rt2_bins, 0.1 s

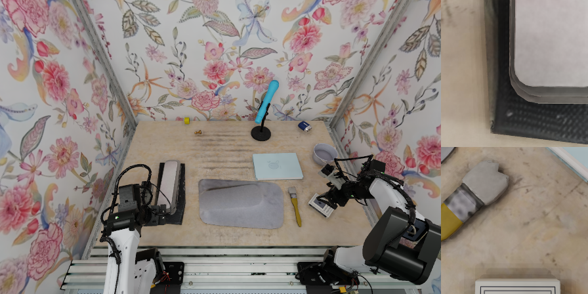R 270 -344 103, 39 41 -82, 71 -71 -1, 82. L 179 331 108, 46 2 -89, 3 -100 -1, 91. Camera -124 67 863, 64 1 -77, 0 -100 -1

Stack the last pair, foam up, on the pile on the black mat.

0 128 128 128 128 128 128 24 128 128 128 128 128 127 0
